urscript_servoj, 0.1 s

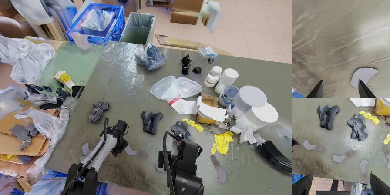R joints -13 77 99 -84 -6 -12, 278 -204 310, 49 0 -87, 2 -100 1, 92. L joints -13 114 83 -64 1 -67, 336 80 45, -9 2 -100, 81 -59 -8, 53. Camera 144 -96 963, 54 4 -84, 7 -100 0
servoj([-0.2258, 1.3446, 1.7258, -1.4577, -0.1055, -0.2103]) # right
rq_move(0) # right
servoj([-0.2327, 1.9916, 1.4487, -1.1246, 0.0127, -1.1698]) # left
rq_move(108) # left

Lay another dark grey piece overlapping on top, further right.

servoj([-0.0390, 1.8987, 1.3941, -1.1011, -0.0085, -0.4126]) # left
rq_move(107) # left
